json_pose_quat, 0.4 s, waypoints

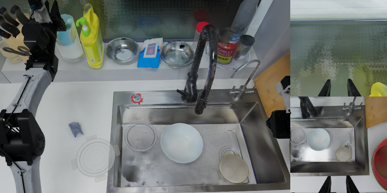R 271 -352 305, 47 2 -88, 1 -100 -1, 25. L 699 327 375, 96 2 26, 2 -100 -1, 27. Camera -1 0 858, 54 0 -84, 0 -100 0
{"right": {"position": [0.271, -0.352, 0.305], "rotation": [0.008, -0.971, -0.006, -0.241], "gripper": 0.025}, "left": {"position": [0.699, 0.327, 0.375], "rotation": [0.010, -0.607, -0.004, -0.795], "gripper": 0.027}}

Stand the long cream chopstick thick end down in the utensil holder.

{"right": {"rotation": [0.008, -0.971, -0.005, -0.240], "gripper": 0.026}, "left": {"position": [0.690, 0.325, 0.365], "rotation": [0.007, -0.617, -0.002, -0.787], "gripper": 0.028}}
